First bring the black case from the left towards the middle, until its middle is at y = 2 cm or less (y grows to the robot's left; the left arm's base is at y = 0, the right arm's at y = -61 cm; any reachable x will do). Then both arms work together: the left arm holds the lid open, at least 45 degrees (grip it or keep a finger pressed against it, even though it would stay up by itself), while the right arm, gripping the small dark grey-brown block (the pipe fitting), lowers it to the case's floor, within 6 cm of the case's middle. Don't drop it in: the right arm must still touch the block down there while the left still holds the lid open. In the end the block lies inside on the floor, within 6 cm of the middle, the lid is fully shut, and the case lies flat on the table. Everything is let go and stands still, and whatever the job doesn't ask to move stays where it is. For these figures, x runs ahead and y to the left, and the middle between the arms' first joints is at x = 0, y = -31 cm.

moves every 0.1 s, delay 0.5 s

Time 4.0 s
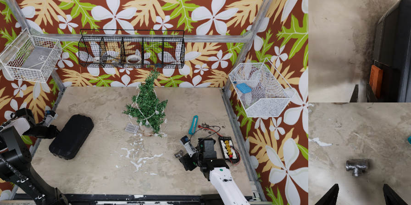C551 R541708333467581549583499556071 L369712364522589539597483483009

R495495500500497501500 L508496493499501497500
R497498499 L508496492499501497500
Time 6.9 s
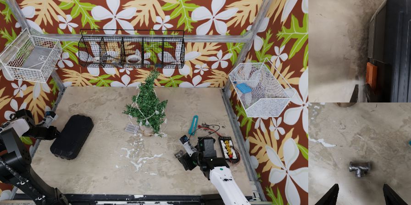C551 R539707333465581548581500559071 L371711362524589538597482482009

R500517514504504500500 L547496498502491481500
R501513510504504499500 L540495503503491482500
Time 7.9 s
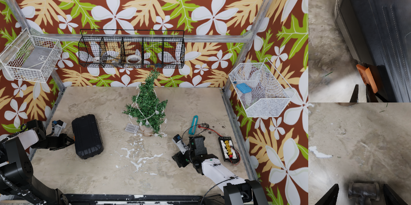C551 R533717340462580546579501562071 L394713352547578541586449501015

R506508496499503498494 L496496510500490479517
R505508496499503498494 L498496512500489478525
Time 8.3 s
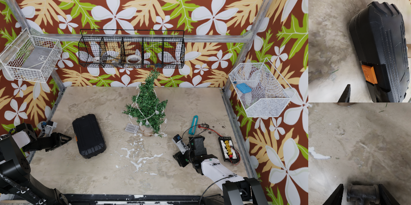C551 R533717340462580547579501561045 L389708353557565550572431507045

R506505496499503499500 L503503514500487477518
R509495492499503499500 L500503512500490484509
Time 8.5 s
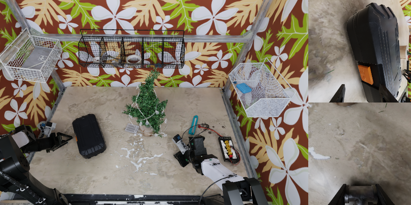C551 R533717340462580547579501561046 L389707353560560552566425510057

R511488489499503499500 L496502511501494491500
R510486490499503499500 L493501511502497497500
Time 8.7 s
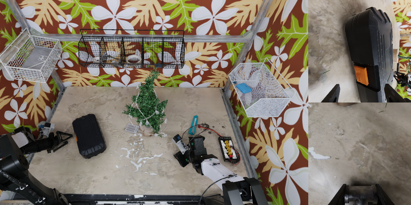C551 R533717340462580548579501561046 L390706354564554555556419514074

R510487491498502499500 L493502509
R509490491498502499500 L494504507
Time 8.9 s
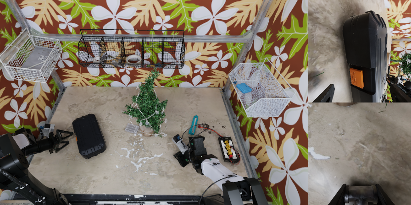C551 R533717340462580548579501561046 L392706355566546559545413518090

R509491492 L494505506
R507491493 L494505506
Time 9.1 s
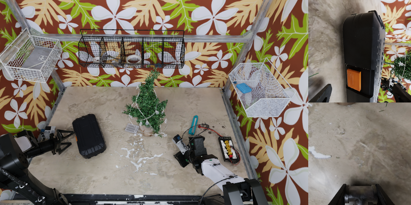C551 R533716339463580548579500561046 L392706355567542561539410520090

R506492495 L494505506
R506492496 L494506506
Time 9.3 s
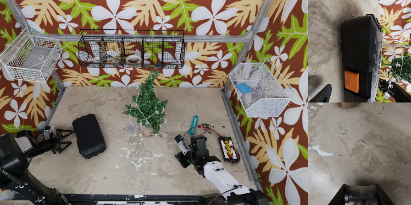C551 R534713338463580548579500561046 L392705356567541562537409519090

R506491497 L494506506
R506490497 L494506506
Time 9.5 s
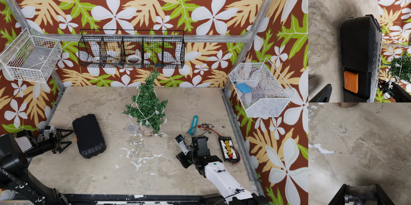C551 R535711336464580548580500560046 L392705356567540562537409519090

R504493499 L494506506
R503495500 L494506506
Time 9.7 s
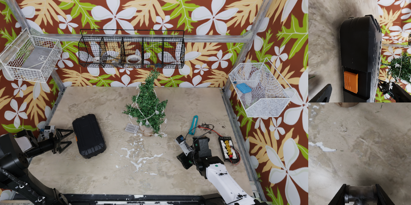C551 R536710335464581547580500560046 L392705356567540562537409519090

R502498500 L494504505
R502498501 L495501504
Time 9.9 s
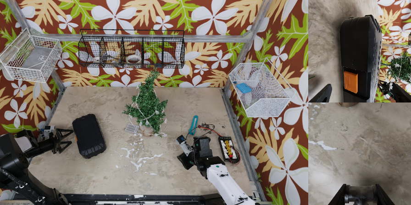C551 R537709334464581547580500560046 L392705356567540562537409519090

R502497503 L495499504
R502497503 L496499503
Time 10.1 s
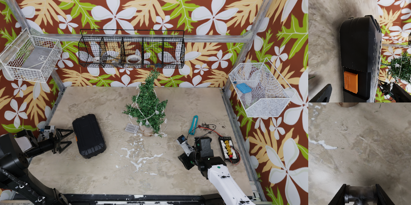C551 R537708334464581547580500560046 L392705356567540562537409519090

R502497503 L497499502
R502497503 L497500502
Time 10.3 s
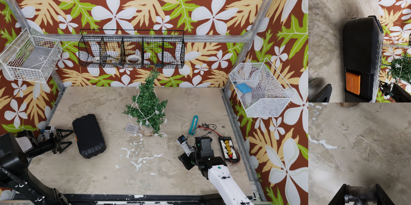C551 R537708333464581546580501560046 L392707357567540562536409520090

R502497503 L497500502
R502497503 L497500501
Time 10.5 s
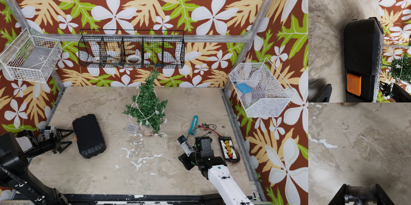C551 R537708333464581546580501560046 L392707357567540562537409519090

R502497503 L497500501
R501497502 L497500501
R500497502 L497500501
R500498502 L497500501
L498500501
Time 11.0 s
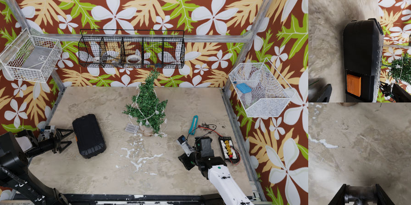C551 R537708333465581546580501560046 L392707357567540562537409519090

hold
hold
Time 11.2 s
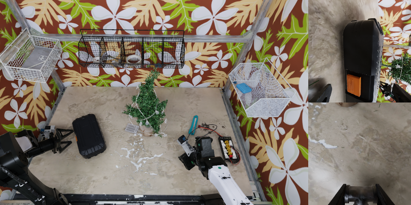C551 R538708334465581547580501559046 L391707357567540562537409519090

hold
L508500492500499500500
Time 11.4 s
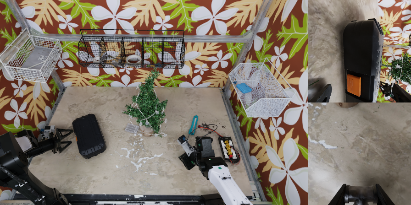C551 R538708334465581547580500559046 L391707357567540563537409519090

L516500483500498500500
L523505486500497500500
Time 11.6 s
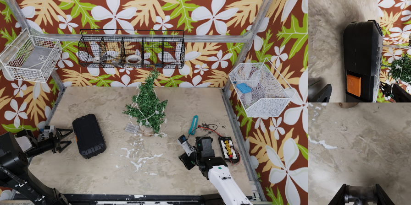C551 R538708334464581548580500559046 L391706357567540563537409519090

L524505498501496501500
R488498498 L521504512502496503500
R475497494 L518504517502496504500
R466495492 L514504517501495504500
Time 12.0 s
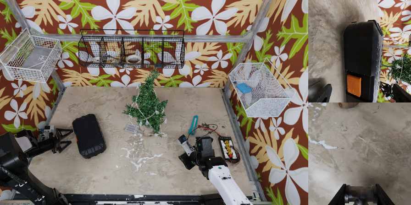C551 R538707334464580548580500559046 L393708356567540563536409520090

R466494494501503500500 L510504516499495504500
R470493497501506499500 L506502512498495504500
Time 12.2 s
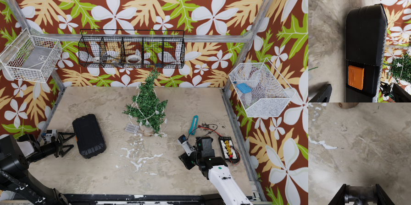C551 R538707334464580548580500559046 L398709353567539564534408521090

R471493499501507499500 L504500508498496504500
R470494499501508499500 L502491504498497504500
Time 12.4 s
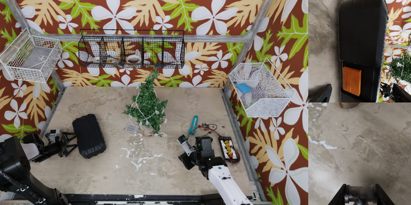C551 R534707333463581546579501562046 L401709355567538564534408519090

R469495499502509499500 L501481502499498505500
R469495500502509500500 L504467502497498510500
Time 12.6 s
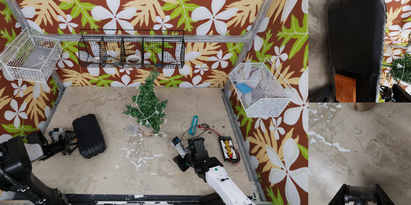C551 R527707330461581544576501565046 L403709357566538565534408519090

R470494501503509500500 L506455504496500514500
R479494505504509500500 L508458505497501514500
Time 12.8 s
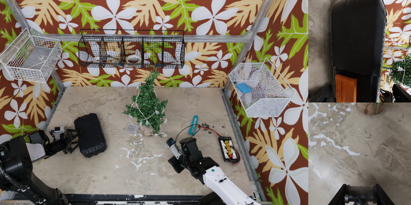C551 R519705328460581543575502567046 L404709359565539565534408521091

R481495505504508500500 L512461505495501515500
R482496504504508500500 L516467503492500516500
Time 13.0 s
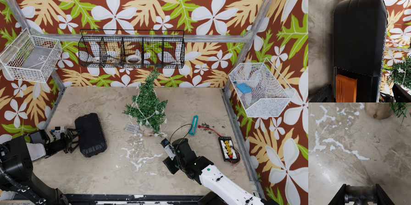C551 R514705326460581542574502567046 L404708359563541565535409523091

R480496503503506500500 L517469503491500516500
R479496502503506500500 L522466506492499517500
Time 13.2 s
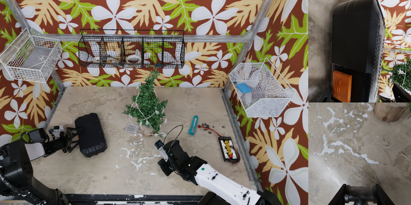C551 R507705325460582542575502567046 L404700360560547565541413526091

R478496503504506500500 L524468508491498518500
R480497502504506500500 L523473508491497517500
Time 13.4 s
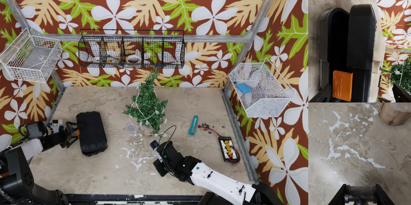C551 R505704325461582543575502566046 L405695361558551564546415526091

R478497502504505500500 L525477510491497518500
R477497502504505500500 L525484512490495520500
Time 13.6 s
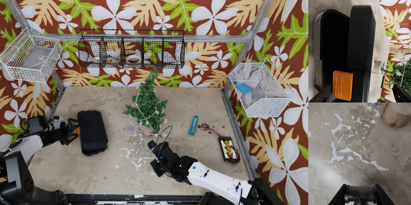C551 R501704324461582542575502566046 L408691363555558560553420529091

R479496503504505501500 L519492511491495518500
R476497502504505501500 L518500512490494520500
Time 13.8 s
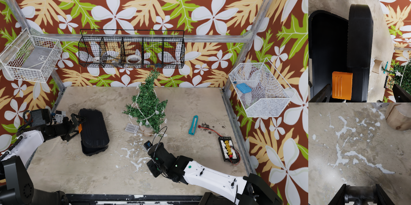C551 R497704323461582543576502565046 L413686365550565557560426531091

R473497501504505500500 L516505513489493523500
R468498500504505500500 L512520514490494522500
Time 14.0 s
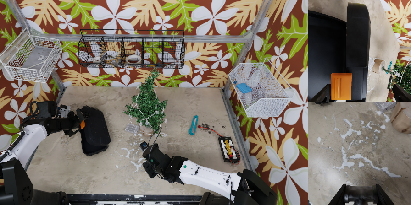C551 R493704322461582542576502565046 L418681367546570554566432532091

R468498499504505500500 L507532513492495520500
R478499501504505500500 L495533507494494516500
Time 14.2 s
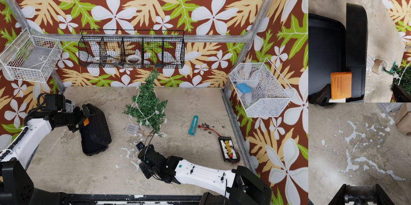C551 R489703322461582542575502566046 L424678370540576551572439534091

R478499501504505500500 L491527508496494514500
R474499500504505499500 L492519509499495512500
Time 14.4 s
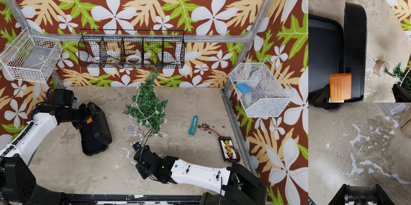C551 R483703321461582542575502566046 L429679373531584545578451538091

R468499499504504499500 L493511507501497510472
R466501497504504499500 L493505505502497508471
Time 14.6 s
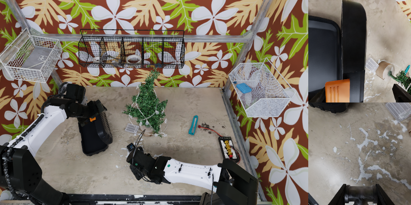C551 R478703320460581542575502566046 L433682374527587542581457538091

R470503497503505498500 L497499507501497510465
R471504496503505497500 L503498509499498513479
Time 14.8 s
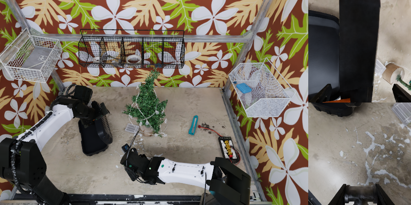C551 R475703319460581543575502566046 L432689374521590538583463542091

R472504496503505497500 L509498503497496516489
R472504496503504496500 L511499495496493517500
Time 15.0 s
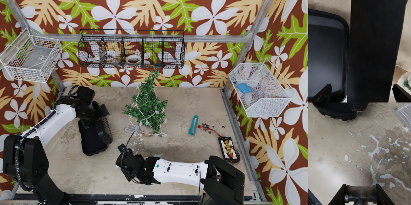C551 R466702318458580543575503567046 L431692375517592536584468544071

R485505498503504496500 L505499493497492514500
R488506499503504496500 L502500488496491513500
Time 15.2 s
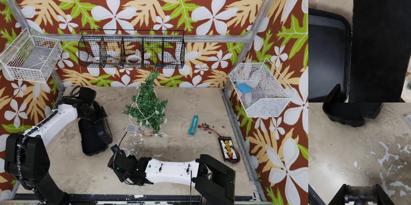C551 R461702318458580543574504567046 L431692375514592536584470544053

R491506499504505495500 L499501485495490512507
R486506498504504495500 L496501484495490513500
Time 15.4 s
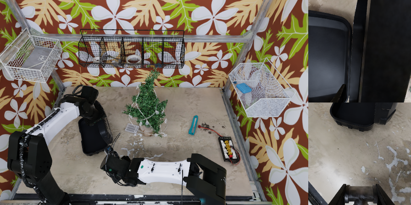C551 R454702317457580543574504567046 L432692376508594533586477545046

R492506498504504496500 L494500486496492512500
R496507499503504496500 L493500486496493511500
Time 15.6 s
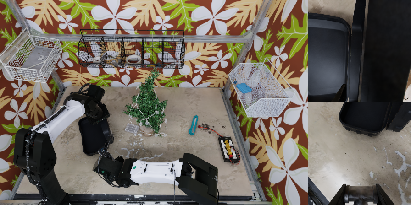C551 R448701316457580542574505567046 L435692376502595532587483546046

R499507501503504496500 L492500486496493511500
R496506501504504496500 L491500486495493512500
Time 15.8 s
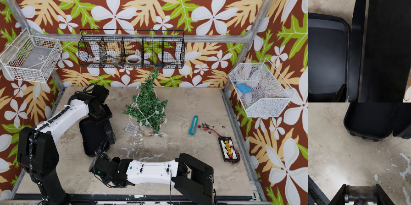C551 R446701315457580543575504566046 L436692375498595531586486549046

R496506500504504496500 L491500486495494512500
R497506499504503496500 L491501486495495512500
